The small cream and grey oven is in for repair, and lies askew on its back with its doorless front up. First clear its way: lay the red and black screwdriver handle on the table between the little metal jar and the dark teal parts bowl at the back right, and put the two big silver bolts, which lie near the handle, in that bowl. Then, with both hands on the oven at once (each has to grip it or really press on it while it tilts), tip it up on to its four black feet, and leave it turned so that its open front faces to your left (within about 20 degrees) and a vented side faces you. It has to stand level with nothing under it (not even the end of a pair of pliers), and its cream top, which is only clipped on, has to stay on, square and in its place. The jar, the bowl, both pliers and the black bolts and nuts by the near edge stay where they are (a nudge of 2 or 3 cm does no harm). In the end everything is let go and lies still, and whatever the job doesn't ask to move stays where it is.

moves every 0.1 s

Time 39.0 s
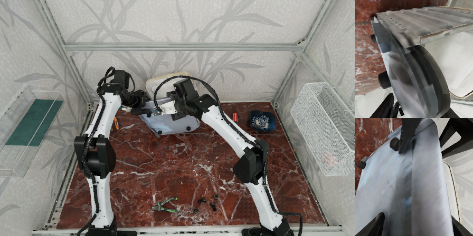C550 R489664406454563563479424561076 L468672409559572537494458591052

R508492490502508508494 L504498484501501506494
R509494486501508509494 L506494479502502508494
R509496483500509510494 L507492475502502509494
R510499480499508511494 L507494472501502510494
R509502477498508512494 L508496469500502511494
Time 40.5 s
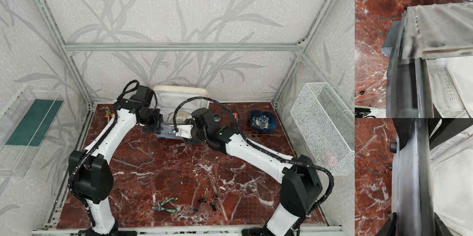C550 R505674379453561564511432573043 L483676384542584534515456589024

R497513477497500511494 L499500486516496504494
R497511478498500510494 L498499489518495503494
R496509480500500510494 L498498490519496502495
R495510481502500509494 L498498489519496502507
R495509483504500508494 L497498489518496501500
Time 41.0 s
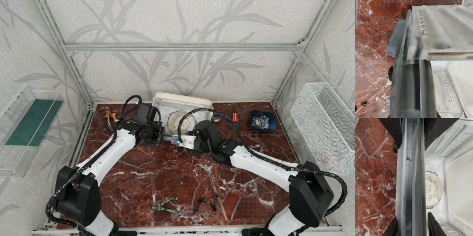C550 R506680370449559562516435574032 L484681375539579547516444581023

R495509484505500507494 L497499489518497501500
R495509485507501505494 L498500488518498499500
R495508486508501504494 L498500488518499498500
R495507487510501502494 L497501488517499498500
R495506488511501502494 L497502488516499498500
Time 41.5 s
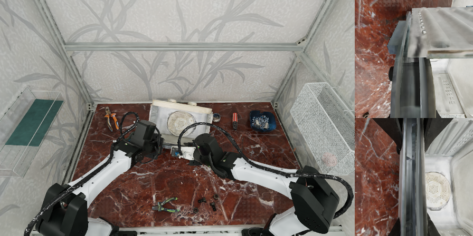C550 R505685363448555565515431571023 L483685368539570560514431571023

R495506490511501501494 L497502488513500498500
R495506490510501502495 L497503489511500498500
R496507491506500502495 L496503489507500499500
R496508491504499501507 L496505488504500500500
R496506493 L496503491
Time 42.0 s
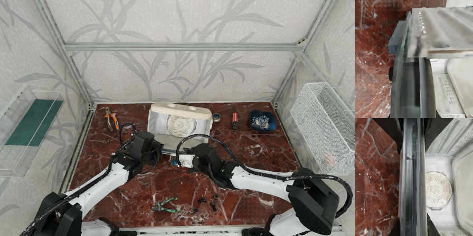C550 R505689360449551569514425565023 L482688365539564566513425565023

R497505495 L496502492
R497504496 L496501493
R497503496 L496501493
R497503496 L496501493
R497504496 L497501493
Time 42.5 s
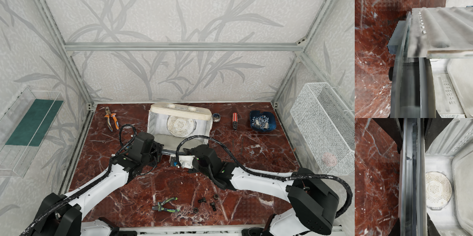C550 R505689359449550570513425564023 L482689364539563567513424564023

R497503496 L497500494
R497502498 L496499495
R498501498 L497499496
R498501498 L497499496
R498501499 L497499496
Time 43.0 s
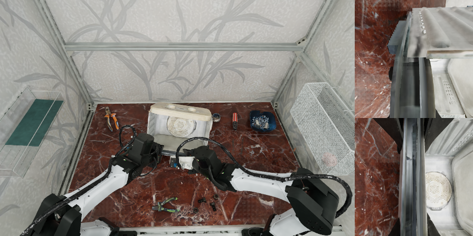C550 R505689359448549570513424563023 L482689364540563567513424564023

R498501499 L497499496
R498501499 L497499496
R498501499 L497499496
R498501499 L497499496
L497499496
L497499497
L497499497
L497499497
L497499497
L497499497
L497499496499500501514
L497499496499500501505
L496501495499500502513
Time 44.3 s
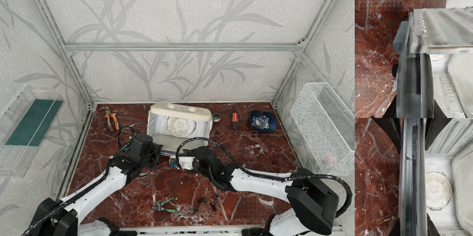C550 R505689359448549570514424563023 L481688362539564566513425564033

L497504497498501502509
L493499489498501503513
L489491482498502503506
L483481478501504506500
L480477476503506509500
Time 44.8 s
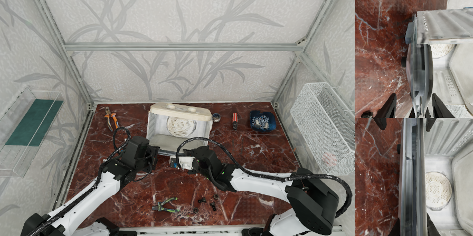C550 R505689359448549570514424563023 L477684355539566565519426564046

L480482488507515523500
L482483502512523536500
L483484516515529544500
L482486523517530548500
L481488526518530550500
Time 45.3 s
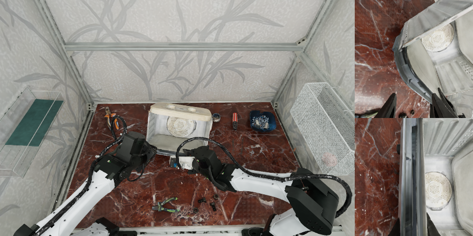C550 R505689359448549570514424564023 L473678354531572563565436541046

L482488527519531551500
L483487531520529549500
L484487534520528547500
L486490536520526544500
L488490539520525542500
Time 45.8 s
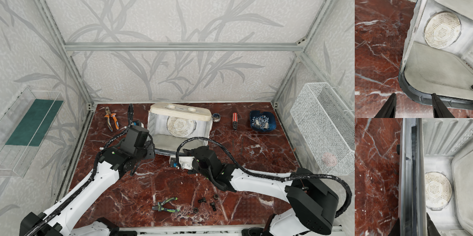C550 R505689359448549570515424564024 L468678360517573566598479499046

L493492542518520532500
L496495544516514524500
L499502544513507513496
L501506544510502506500
L500511539507499502491
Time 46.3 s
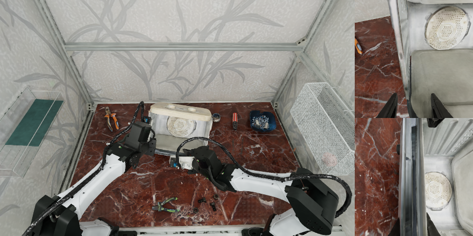C550 R505689359448549570515424564023 L468682370512570570598503480041

L499516535504497501493
L499511528504497500491
L499509522503498500495
L498507517502498501487
L497506514502498501489
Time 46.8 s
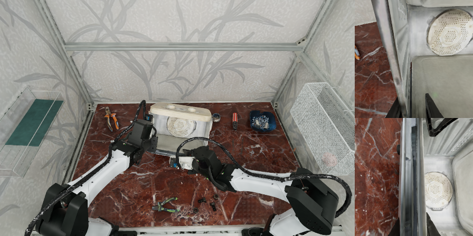C550 R504690359448549570515425564024 L468684376512569572598503481025

L496504511502497501473
L496502508502497501478
L500502507501499499493
L502502507
L503502506
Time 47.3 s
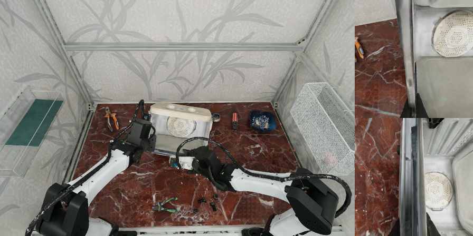C550 R504690359448549570515425564024 L466684377508569572599504484003

L502502507
L502502507
L502502507
L502502506
L502502506
L502502506
L502502506
L502501506
L503501506
L503502506
R500498501502500500500 L502499507504500500498
R500495503505501501500 L502497507506500499498
R499496501508501501500 L501497506509500499498
R498496500511502501500 L501496504512500498498
R498499497514502500500 L500498499514499497498
R498499496516502500500 L499498497516499497498
R498500495517502500500 L499498495517498497498
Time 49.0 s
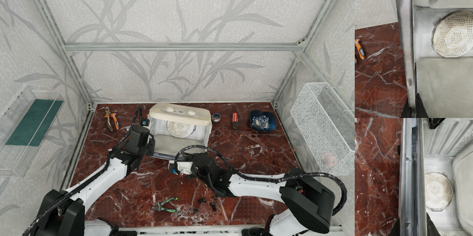C550 R503693356449544574514420558024 L465687374510562578599504484003

R498500494517502500500 L499497494518498496498
R498500494517502500500 L499497494518498496498
R498500495517501499500 L498496494518498495498
R497499495517501499500 L498495495518498495498
R497498495517500498500 L498494494518498495498
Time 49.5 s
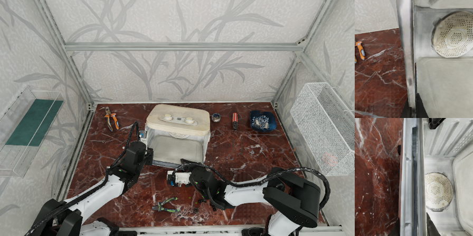C550 R502699352450535579511412546024 L464691369512549586599503484003

R497499494517500498500 L498494494518498495498
R497500494516500498500 L498494493518498496498
R498501494514499499500 L499494493516498497498
R498501494512499499500 L500494493514498499498
R499504495509499498500 L501495494510499501498
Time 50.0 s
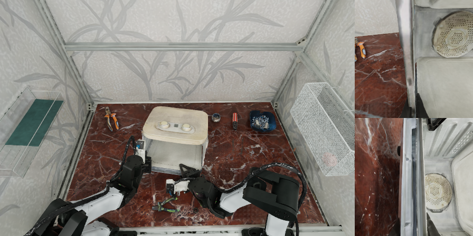C550 R501703348450526582507406534024 L462696364513538592599501486003

R499507495505499497500 L502498494506500502498
R500504496503499498500 L502496496505500503498
R500503497502499498500 L503495497504501503498
R500502498 L503494498504501503498
R500502498 L503494498504501503498
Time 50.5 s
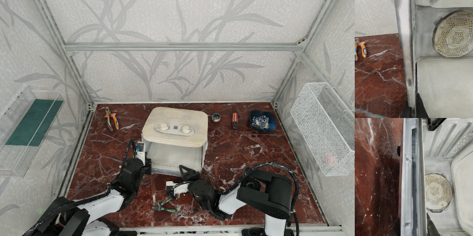C550 R501704348450524583506405531024 L462697364512537592599501487003

R500502498 L503494498504501503498
R500502498 L503493498504501503498
R500501498 L503494499503501503498
R499501498 L502494499503501503498
R499501498 L502494499503501503498
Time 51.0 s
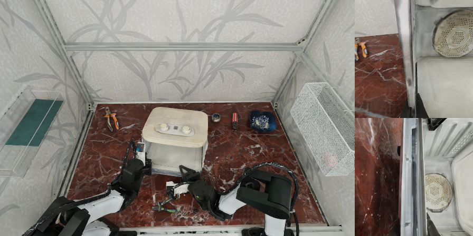C550 R501704348450524583506405531024 L462697363511536593599501487003

L502494499503502502498
L502494500503502502498
L502494500503502502498
L502494499503502502498
R500500498500500499540 L504493500502501503498
R501500498500500500540 L505492500501500504498
R508498497501503499522 L505492500501500504498
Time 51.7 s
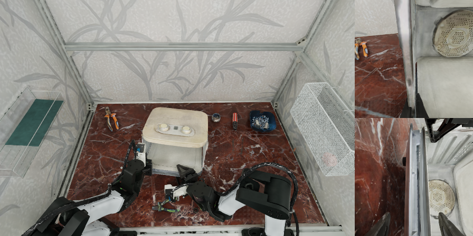C550 R498705345443525579506406534062 L463697362510536593599502488003

R517498499503507498500 L504492502501501504498
R527499488503508497500 L503492503501502504498
R537499479504509497500 L503492504501502504498
R536495485504510497500 L503492504501502505498
R537493486504511497500 L504491504501502504498
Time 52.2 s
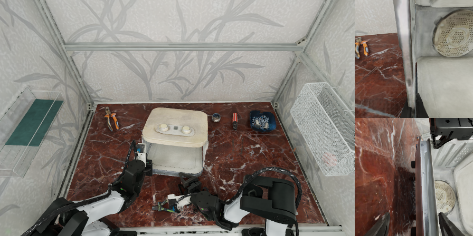C550 R501706335440525576505407535063 L463697362509537593599502489003

R537494488504511497500 L503492504501502504498
R539493489504512497500 L503493503502502504498
R534492498505513497500 L503494503502502503498
R531489503505513497500 L502495502502502503498
R530490504505513496500 L502496502
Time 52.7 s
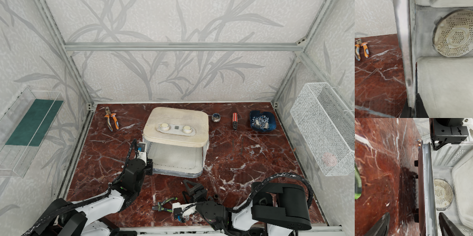C550 R505704327439524575507407536063 L463696363509537592599504488003

R531491503505513495500 L502496502
R530493503505512495500 L502496502
R530496505504512494500 L502496502
R530498506504512493500 L501497501
R529497506504512494500 L501497501
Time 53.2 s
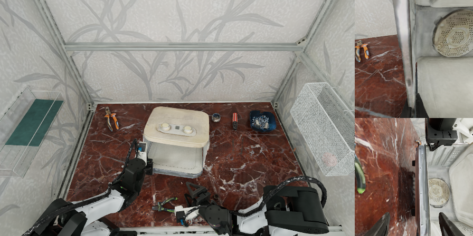C550 R507701324439524576508407536063 L463695363510536593599505488003

R529497506505512494500 L501498501
R529499507505512493500 L501498501
R527499510505512493500
R526500512505512494500
R525500513505512494500
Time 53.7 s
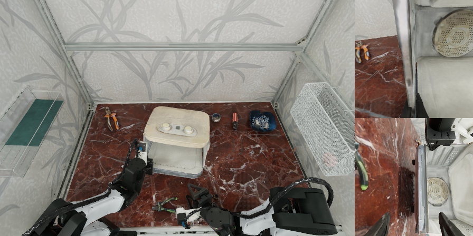C550 R509700322440524576507407536063 L463695363510536593599506487003

R524500512505511494500
R524500512505511494500
R521499511504510495500
R516499510504509496500
R511499508503507497500
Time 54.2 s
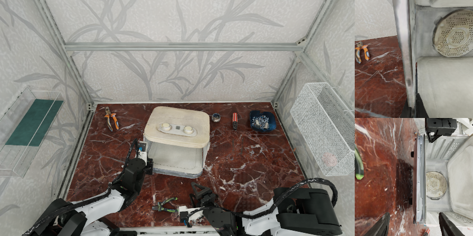C550 R513700324445524580506406533063 L463695363510536593599506487003

R508500506503505498500
R505500503502503499500
R502500502
hold
R498499500
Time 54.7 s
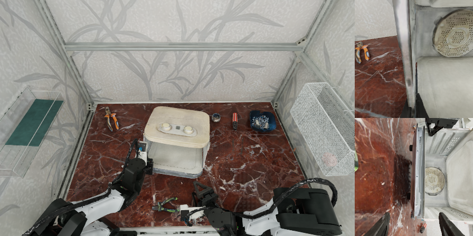C550 R515700325449524583505405530063 L464695363510536593599506487003

R498499500
R498499500
hold
hold
hold
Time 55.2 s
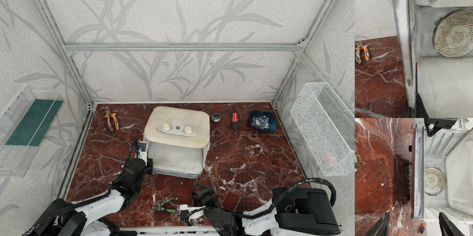C550 R515700325449523583506405530063 L464695363510536593599506487003

hold
L505496506502508500498
L510492512503515501498
L509490518504520501498
L509489521505522501498
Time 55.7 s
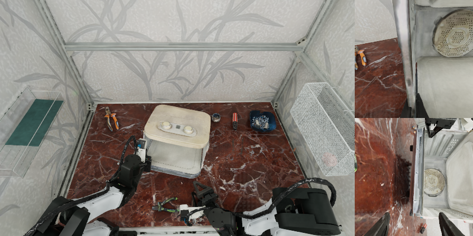C550 R515700325449523583506405530063 L462694367517536592597508479003

L509490523506524501498
L509490524506526501498
L509491527506528500498
L510492528507529500498
L510494528507529500498
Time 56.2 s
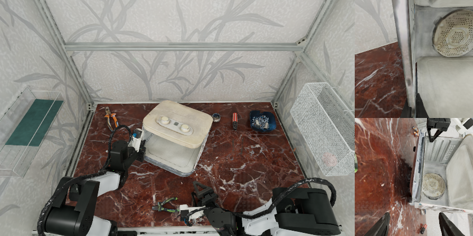C550 R514700325448523582506405530063 L460695380538535586590507458003

L511494527507529500498
L513495526508529499498
L514495526508529499498
L515496525507529498498
L516496524507529498498
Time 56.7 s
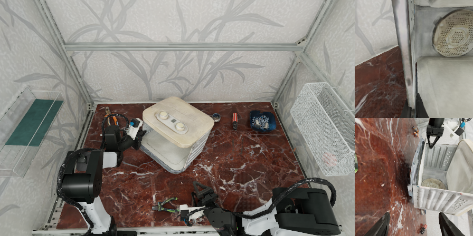C550 R514700325448523582506405530063 L460697395561531573576505435003

L518496523507529497498
L519497522507528496498
L520497521507528495498
L521496520506528494498
L522495519506528494498
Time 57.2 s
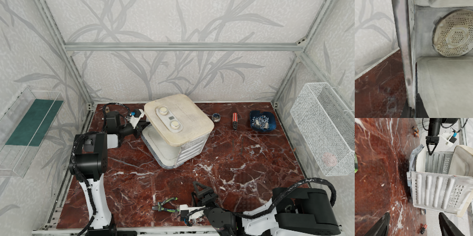C550 R514700325448523582506405531063 L464699410580525554555505417003

L523495518506528493498
L524494516506527492498
L524493515506526492498
L524491513505524492498
L524489511505523492498
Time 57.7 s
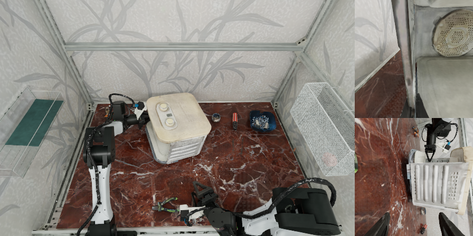C550 R514700325448523582506405531063 L470702423593517532532504405003

L522486510506520492498
L519484510506517492498
L512486507505512492498
L507488505504507493498
L503491502502504494498
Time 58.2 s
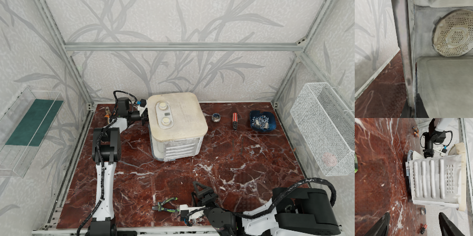C550 R514700325448523582506405531063 L474705428597510521521504402003

L501491501502503494498
L501490500502502495498
L500490499501501495498
L499491499500500496498
L498492498499500496498
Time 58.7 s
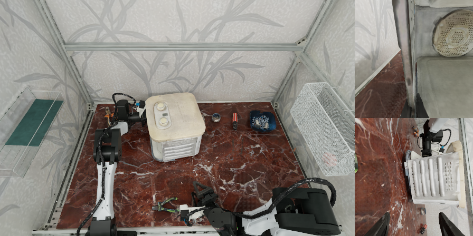C550 R514700325448523582506405531063 L473707429598505520520502402003

L498493498499499496498
L498494498498499496498
L498496498498499497498
L497498498497499497498
L497501498497499498498
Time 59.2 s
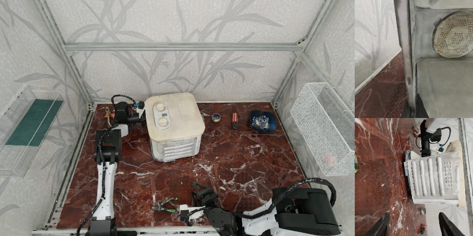C550 R514700325448523582506405531063 L473708429598503521521501402003

L496502498496499498498
L497502498496499498498
L497502498496499498498
L497502498496499499498
L496502498496499499498
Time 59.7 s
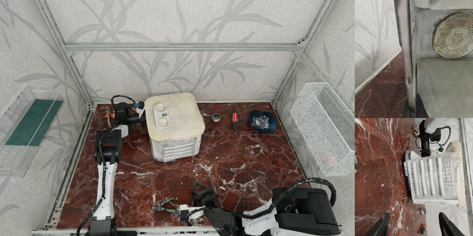C550 R514700325448523582506405530063 L473708429598502521521501402003

L496502498496499499498
L497502498496499499498
L497502498496499499498
L497502498496500499498
L498502498497500500498
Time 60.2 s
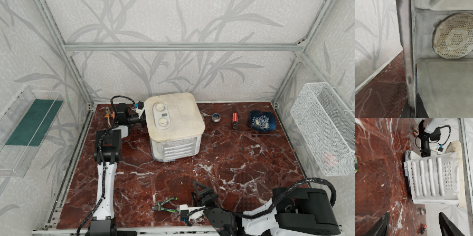C550 R514700325448523582506405531063 L472708428598501522522500402003

L498502499497500500498
L499502499
L499502499
L499502499
L499502499
L499502499
L499502499
L499502499
L499502499
L500502498497500499514
L501502497496500499500
L501503496494500499500
L503505494489501498494
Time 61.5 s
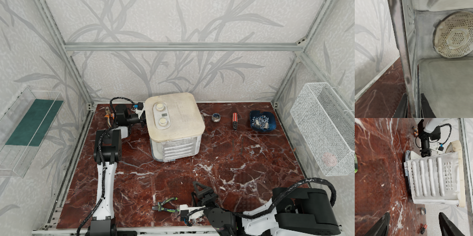C550 R514700325448523582506405531063 L472707429597500524524506403014

L502505494488502498500
L501505495488502498504
L498505497488501499517
L496505496488501499514
L492504495488500499518
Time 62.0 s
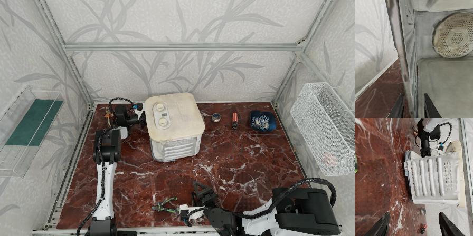C550 R514700325448523582506405531063 L471707428597500525525505403027

L487503496489499499513
L481502497490498499512
L475500498491496499506
L466497500493493499500
L459493501494492499500
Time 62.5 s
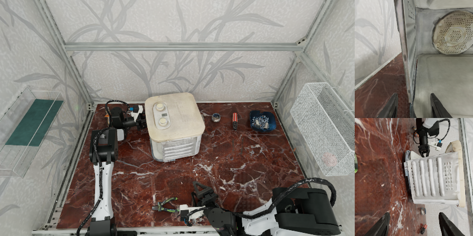C550 R514700325448523582506405531063 L464710425596501528528501404041

L459488504497491499500
L461482505500491500500
L475479505501494500500
L487479506500497500500
L495481506
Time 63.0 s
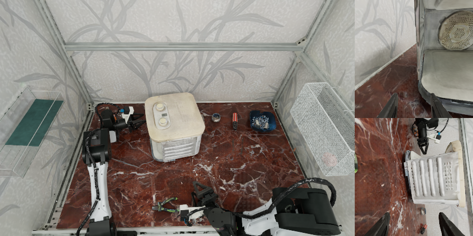C550 R514700325448523582506405531063 L454709425593502536535503407041

L497484505
L497485505497499499500
L497485505497499499500
L497486505497499499500
L497490505497499499500
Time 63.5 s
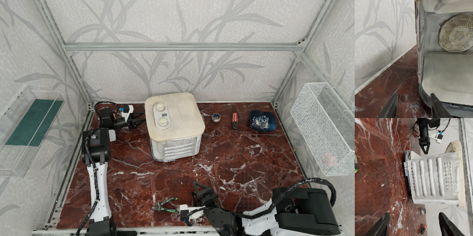C550 R514700325448523582506405531063 L454707425593502536535502407041

L497494504
L497498503
L498500502
L498499502
L498499502
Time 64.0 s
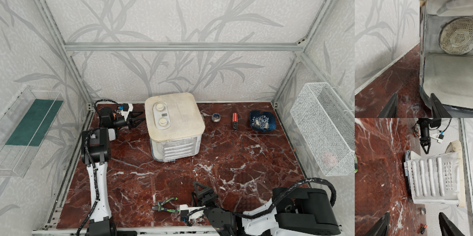C550 R514700325448523582506405531063 L453706426593502536536500407041

hold
hold
hold
hold
hold
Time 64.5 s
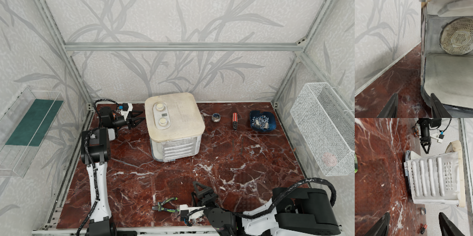C550 R514700325448523582506405531063 L453705426593502536536500407041

hold
hold
hold
hold
hold
